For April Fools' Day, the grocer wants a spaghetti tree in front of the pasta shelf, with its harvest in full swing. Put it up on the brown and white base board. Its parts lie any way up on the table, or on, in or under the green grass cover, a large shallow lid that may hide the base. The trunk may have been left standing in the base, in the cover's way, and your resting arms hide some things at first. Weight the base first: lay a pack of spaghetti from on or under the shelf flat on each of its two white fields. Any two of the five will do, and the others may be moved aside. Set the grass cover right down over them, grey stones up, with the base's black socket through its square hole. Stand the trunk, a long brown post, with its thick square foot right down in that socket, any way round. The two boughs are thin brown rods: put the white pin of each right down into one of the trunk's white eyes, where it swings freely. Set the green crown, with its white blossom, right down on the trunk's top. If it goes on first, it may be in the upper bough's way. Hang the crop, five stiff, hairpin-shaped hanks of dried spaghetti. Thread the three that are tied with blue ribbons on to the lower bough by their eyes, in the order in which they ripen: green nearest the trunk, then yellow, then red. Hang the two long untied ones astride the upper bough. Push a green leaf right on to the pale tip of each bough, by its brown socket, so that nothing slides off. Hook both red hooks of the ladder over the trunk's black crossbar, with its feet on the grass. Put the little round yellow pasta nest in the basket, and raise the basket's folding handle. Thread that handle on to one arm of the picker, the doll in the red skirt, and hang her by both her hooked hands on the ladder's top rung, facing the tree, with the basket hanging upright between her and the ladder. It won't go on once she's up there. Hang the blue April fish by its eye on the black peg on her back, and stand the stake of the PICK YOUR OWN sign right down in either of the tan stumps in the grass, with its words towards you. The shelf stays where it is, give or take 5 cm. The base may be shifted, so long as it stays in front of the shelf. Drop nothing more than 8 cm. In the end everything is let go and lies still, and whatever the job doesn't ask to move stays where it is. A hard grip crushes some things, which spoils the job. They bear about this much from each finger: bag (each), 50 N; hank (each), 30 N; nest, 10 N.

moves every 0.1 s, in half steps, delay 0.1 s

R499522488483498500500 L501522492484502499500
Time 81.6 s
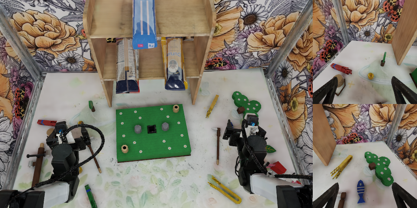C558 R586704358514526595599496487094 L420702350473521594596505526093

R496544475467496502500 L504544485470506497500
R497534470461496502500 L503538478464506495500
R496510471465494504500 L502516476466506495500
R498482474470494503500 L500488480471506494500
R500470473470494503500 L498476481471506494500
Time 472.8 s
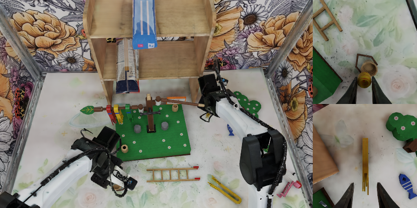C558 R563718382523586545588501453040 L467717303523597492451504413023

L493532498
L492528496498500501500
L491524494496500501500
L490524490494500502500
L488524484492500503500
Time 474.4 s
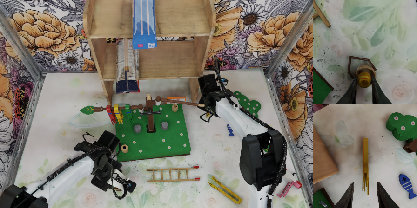C558 R563718382523586545588501453040 L465724302522597489451501413023

L500500500500500500522
L500500500500500500522
L499500498500500500513
hold
hold
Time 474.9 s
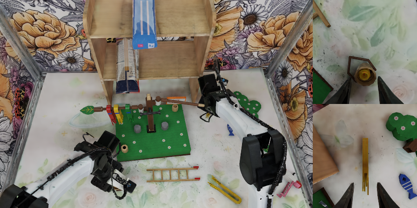C558 R563718382523586545588501453040 L465724302522597489451501413044

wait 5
R497500510508500507495
R494500522514498515495
R490502527520498523500
R486504528522496526500
R504514515516498525500
R512514506513500520500
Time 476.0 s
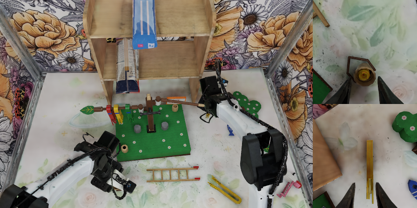C558 R562721385517585550588510453036 L465724301521597489451501413044

R511504502510500517500
R504502509510498513500
R498500517510496510500
R494498515509496508500
R497510512505496506500
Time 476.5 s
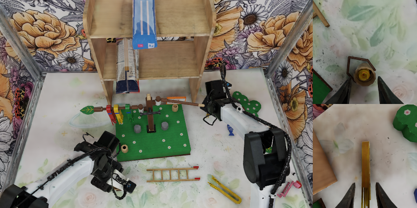C558 R565725387513584553587516453036 L465724301521597489451501413044

R499520508501498504500
R500526507
R500530507
R502532506
R503528508498498504500
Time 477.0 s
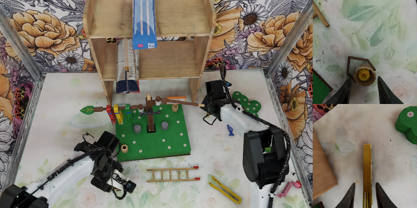C558 R565726388513583554587517453036 L465724301521597489451501413044

R503526508498500504500
R500526507
R499520506
R499516506
R499510506499498506495
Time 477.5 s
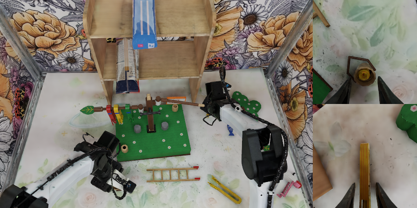C558 R566729388514584553586516452036 L465724301522597489451501413044

R498510507499498506495
R496510505499498506493
R497512502498498504493
R497514500498498504493
R497508500500498503493
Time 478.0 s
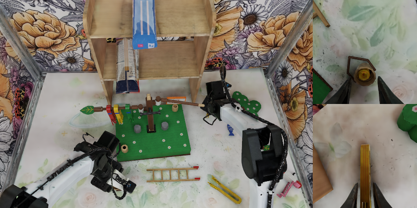C558 R566730389513584553586517452025 L465724301522597489451501413044

R498502501501500502493
R500500500500500500495
hold
hold
hold
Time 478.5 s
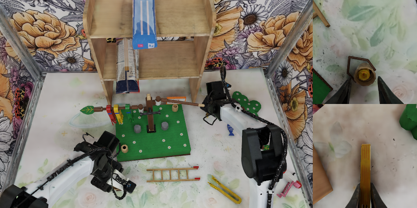C558 R566730389511584553586518453017 L465724301522597489451501413044

hold
R500502497499500498495
R500502497499500498495
R500502497499500498495
hold
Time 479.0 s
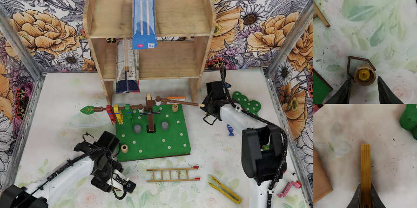C558 R566730389511584553586518453014 L465724301522597489451501413044

hold
R500502497499500498506
hold
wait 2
R512484489496498498500 L492478486493500500500
R521468482493494498500 L484456472484502502500
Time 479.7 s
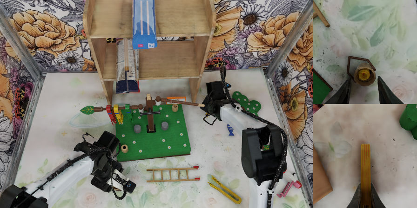C558 R566730389511584553586518453014 L465724301521597489451501413044

R535428494508498494500 L492430479484496495500
R549388508524502489500 L506412495486488488500
R531362494539500486500 L523400518488480477500
R508350477551496482500 L534394532487472470500
R484358452554492479500 L541388544486466465500
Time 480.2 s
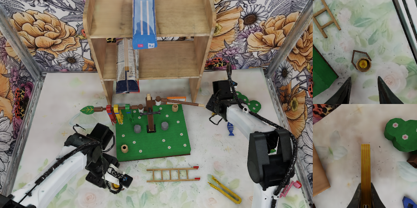C558 R572722386516581556588514455014 L464711303527595486456500410044

R466364445556488478500 L546390548484462462500
R460370447558488477500 L550392550481462462500
R468370451559490476500 L552396553480462460500
R474368452560492477500 L553394558480460460500
R475366446562494476500 L551392562480460457500
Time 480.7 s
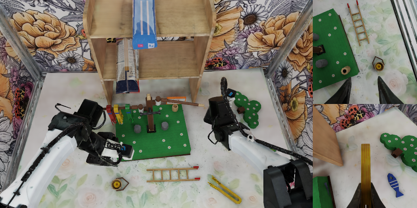C558 R565706370520563575594510467014 L471689315550586494477507403044

R474364442563494478500 L553390568482460456500
R472364439563494478500 L552388573484462455500
R472366436562492479500 L552388573488464457500
R473370430561492482500 L548390574489466458500
R478386434553496488500 L542404563491472462500
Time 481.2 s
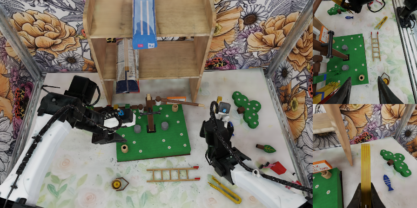C558 R557689356518536592598501480014 L479668328569573505502505400044

R486404441545500494500 L535418556493476468500
R494422455537502500500 L529440546495482474500
R492444469527504502500 L527450540496488478500
R484458479521504504500 L525458536500492480500
R479464486518504507500 L526462535501494482500
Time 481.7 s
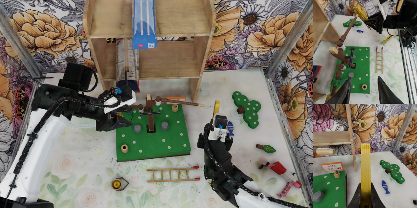C558 R552679346516517597599496484014 L483655335577563512515501401044

R486470491516504508500 L522470529502496486500
R490476497513504508500 L519474526503498488500
R490478500510502507500 L518478524504500489500
R486478501509500508500 L517480522506500491500
R481478502509498508500 L517480522506500491500
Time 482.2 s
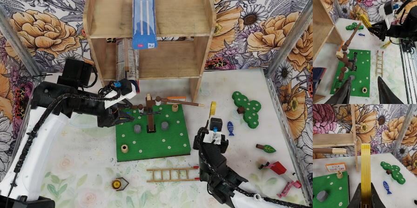C558 R549678344517515598599495484014 L484652337578560514519499402044

R481474504510498510500 L517480522507500492500
R482470506510500510500 L517482522507500492500
R486466505511500512500 L516484521507502492500
R491462504512500513500 L516488521507502492500
R496464501512500513500 L516488521507502492500
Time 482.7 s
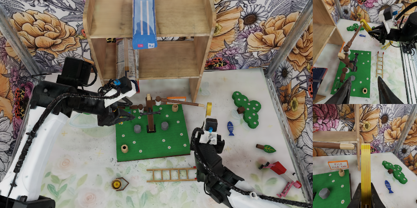C558 R546680345515516598599493486014 L484651337579560515520499402044

R496466501511500512500 L514488519507502492500
R497466502511502512500 L512488516505502494500
R497466502511502512500 L508490511504502495500
R497466502511500512500 L505492504
R498472501508500511500 L503496500
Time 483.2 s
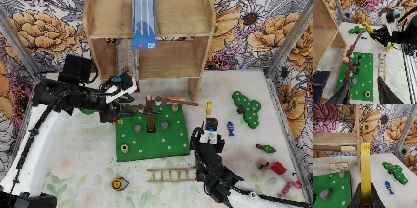C558 R546678345515514598599495485014 L486650340580557516519501402044

R499482498506500508500
R499488498504500505500
R500494500
hold
hold
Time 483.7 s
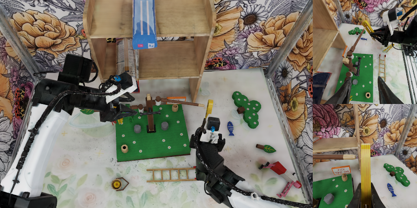C558 R546675345515511598599499485014 L486649340581556516519501402044

hold
R496502498
R493504498499498498500
R489506496
R486508495499496498500
R490508497
R494508499
R497508500
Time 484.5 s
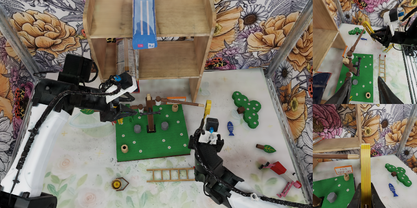C558 R544675344513511598599500487014 L486649340581556516519501402044

R497508500
R497508500
R497508500
R497508500
R498508501
R498508501
R500508500
R500506500
R500504500
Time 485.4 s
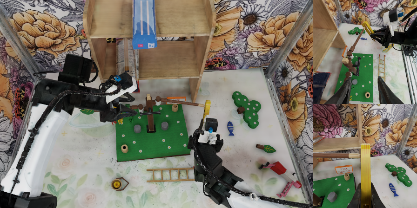C558 R544676344513511599599499487014 L486650340581557516519501402044

R500504500
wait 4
R499498496
R500492493501498502500
R500492493
R502492493
R504492495
R504492495
R504494495
R504494495
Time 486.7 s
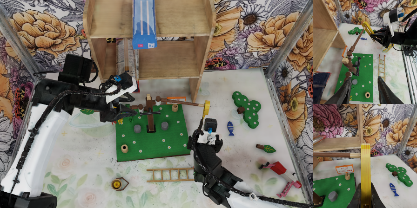C558 R543676344512511599599499488014 L486650340581557516519501402044

R504496495
R502500496
R500506497
R500508500
R500506500
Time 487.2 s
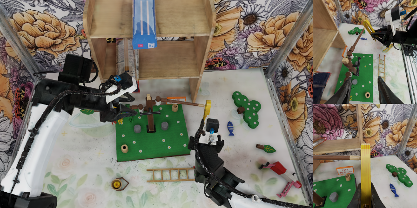C558 R543674343512510599599501488014 L486650340581557516519501402044

R500504500
hold
hold
hold
hold
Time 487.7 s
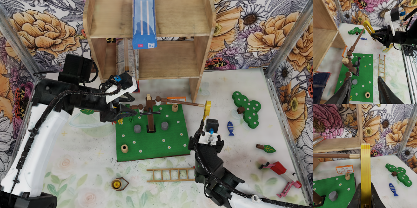C558 R544675343512511599599500488014 L486650340581557516519501402044

R501506504
R503510508499502498500
R502512509
R499508508
R500506507
R499502506
R499500506
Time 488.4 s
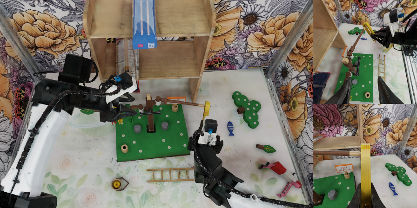C558 R543676343512512599599498488014 L486650340581557516519501402044

R500500507
R501500504
R501498504
R498496501
hold
hold
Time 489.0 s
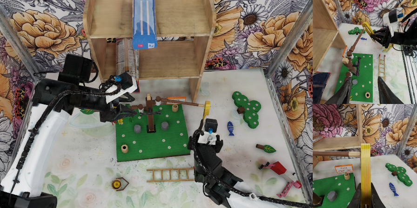C558 R544676344513511599599499487014 L486650340581557516519501402044

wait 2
R496500501
R493500500499498498500
R488500501
R488496501
R486494501
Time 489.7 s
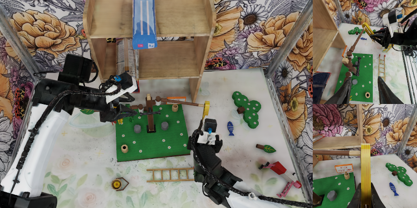C558 R543677344513512598599498487014 L486650340581557516519501402044

R487490502
R484488502501498502500
R482486503
R484486502
R486488501
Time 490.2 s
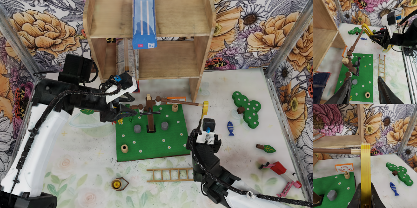C558 R542678345512512598599498488014 L486650340581557516519501402044

R489488498
R490488500
R492488499
R492488499
R493490500
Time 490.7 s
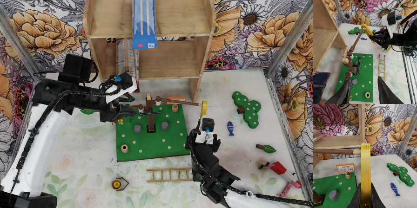C558 R541677345512512599599498489014 L486650340581557516519501402044

R498494501
hold
R504504499
R504504499
hold
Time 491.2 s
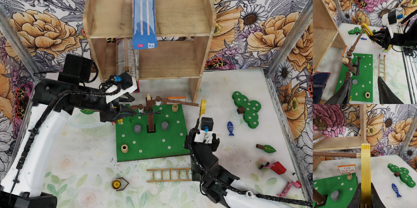C558 R540676345511512599599499489014 L486650340581557516519501402044

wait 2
R509502498499498498500
R516502498499496498500
R516502495499494498500
R520500493
R518504491499496498500
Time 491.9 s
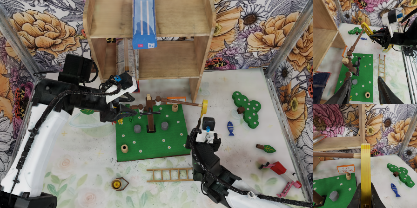C558 R542676345511512599599499489014 L486650340581557516519501402044

R518506494
R520508493499498498500
R515508494
R508506494
R504506495
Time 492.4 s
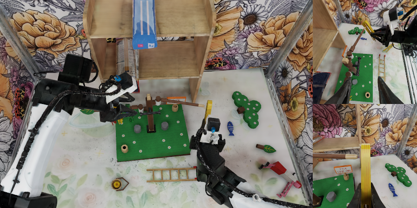C558 R545675344512512599599500488014 L486650340581557516519501402044

R504506495
R504506495
R502506496
R503504498
hold
hold
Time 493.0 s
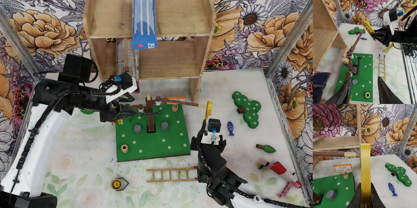C558 R545676344511512599599499489014 L486650340581557516519501402044

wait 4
R494498499
R487498500500498500500
R487498500
R491498502
R491498502
R493498500
R491498502
R491498502
R494498502
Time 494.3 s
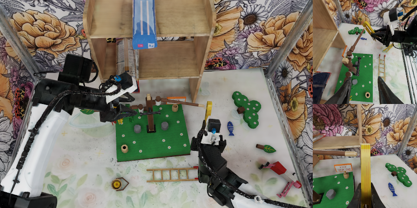C558 R545676344510512599599498490014 L486650340581557516519501402044

R494498502
R497496502
R497494502
R501494502
hold
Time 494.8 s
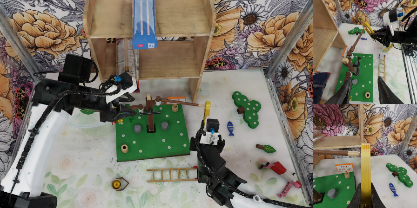C558 R544676344509512599600498491014 L486650340581557516519501402044

hold
R498502501
R496502501
R496502501
hold
hold
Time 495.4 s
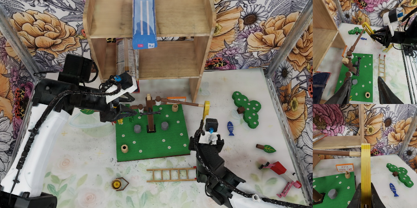C558 R544676344510513599600498491014 L486650340581557516519501402044

hold
R496498501500498500500
R491498502
R491500502
R493502500
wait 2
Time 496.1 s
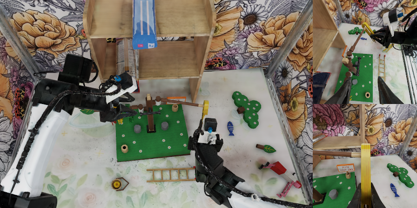C558 R543676344509512599600498491014 L486650340581557516519501402044

hold
R494500502
R490500503500496500500
R491500502
R493500500
R494498499
R496498501
R496498501
R496498501
R496498501
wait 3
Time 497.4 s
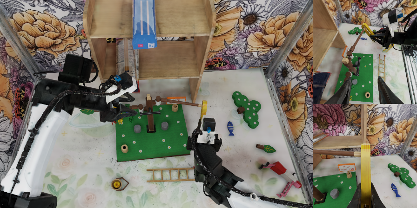C558 R542676344508513599600498492014 L486650340581557516519501402044

hold
hold
hold
hold
hold
hold
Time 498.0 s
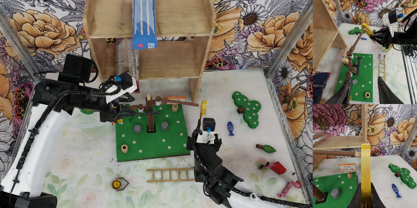C558 R541676344507513599600498493014 L486650340581557516519501402044

hold
R509500498501508502500
R516498498504514502500
R520498497505518504500
R525496496506522505500
R526496495505522506500
R519500496502518503500
R512504496501514502500
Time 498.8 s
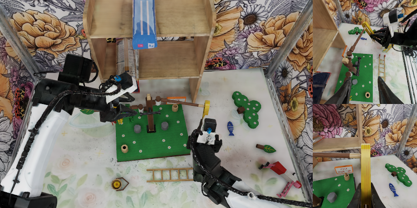C558 R543676344515510598599499485014 L486650340581557516519501402044

R508506497500510500500
R508506497498508501500
R510502497500506503500
R510500497500506503500
R509502496500506503500
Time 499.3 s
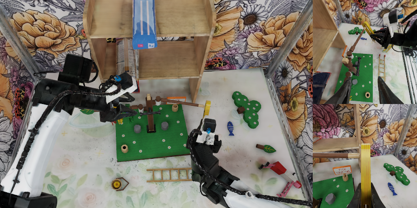C558 R544676344517510598599499483014 L486650340581557516519501402044

R509502496500506503500
R508502497
R506504498
R503502498
hold
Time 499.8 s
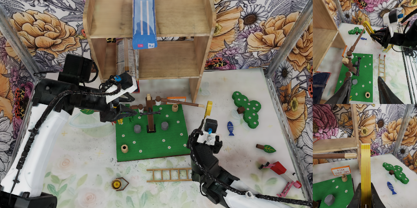C558 R545676344519510598598500480014 L486650340581557516519501402044

hold
hold
hold
hold
R500490493500502497500
R499482488500506493500
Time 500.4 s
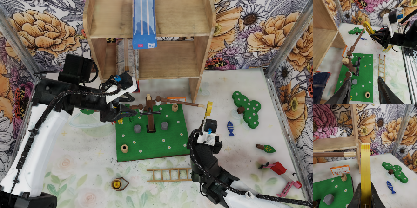C558 R545677344520511597598499480014 L486650340581557516519501402044

R500484490501504494500
R504490495499504496500
R509502498498504494500
R506504498498502494500
R504502499
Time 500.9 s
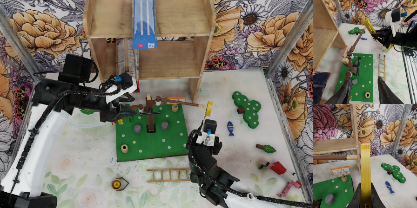C558 R544674342522510597598499478014 L486650340581557516519501402044

hold
hold
R498502501
R496502501
R491500502
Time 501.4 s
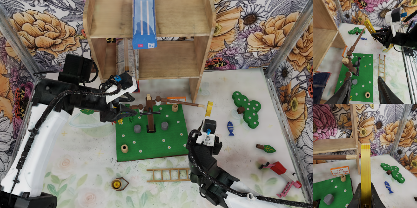C558 R544674342522510597598497478014 L486650340581557516519501402044

R488500504
R485502504499498498500
R484506505
R484510505498496497500
R482510506
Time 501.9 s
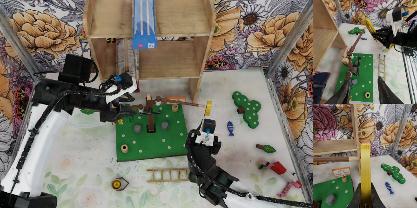C558 R543673342522509597598498478014 L486650340581557516519501402044

R486508505
R486506505
R491506504
R491508504
R491508504
R491508504
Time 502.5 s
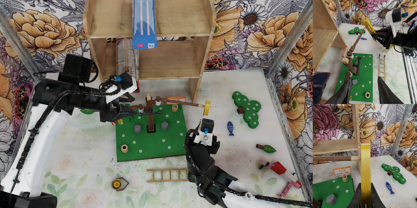C558 R542673343521510597598497479014 L486650340581557516519501402044

R491506504
R492502503
R491502502
R493502500
R493502500
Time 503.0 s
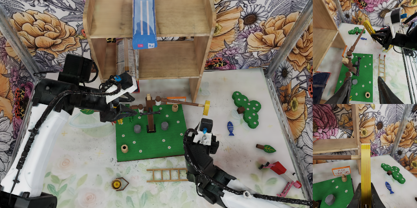C558 R542674343522510597597496478014 L486650340581557516519501402044

R493502500
R494502499
R494502499
R494502499
R494502499
R496502501
R496502501
R496502501
R496502501
R496502501
R497502500
R493502500
R488502501498496501500
R488502501
R488502501
R488502501
R490502500
R490502500
R490502500
R490502500
R490504500
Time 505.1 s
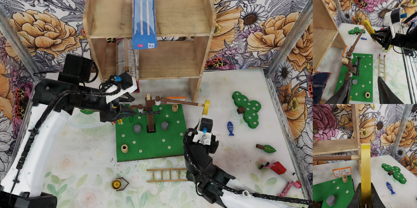C558 R542674343522509597597498478014 L486650340581557516519501402044

R492504499
R492506499
R492504499
R492504499
R493502500
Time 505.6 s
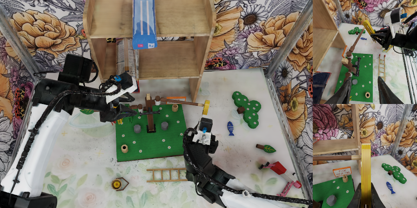C558 R542674343522510597597498478014 L486650340581557516519501402044

R494502499
R494502499
R494502499
R494502499
R494502499
R496502501
R496502501
R496502501
R496502501
R491502502
R487502502499496498500
R487502502
R490502500
R494502499
R497502500
R497502500
